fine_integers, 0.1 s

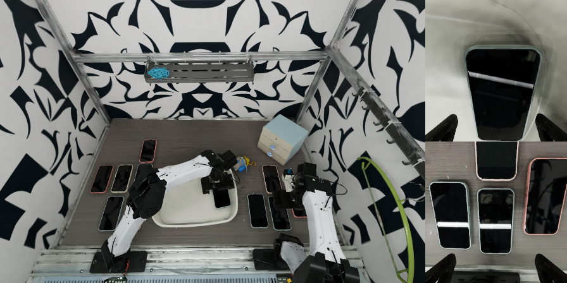R 174 -342 113, 18 2 -98, 1 -100 -1, 90. L 271 -78 44, 2 -12 -99, 14 -98 12, 90. Camera -128 -42 885, 63 -1 -78, -2 -100 0
17375,-34156,11338,-31133,-89,-2903,8965,27122,-7846,4385,30127,2107,187,9025

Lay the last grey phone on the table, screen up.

17375,-34156,11338,-31133,-89,-2903,9038,27122,-7846,4379,30131,2059,188,9056
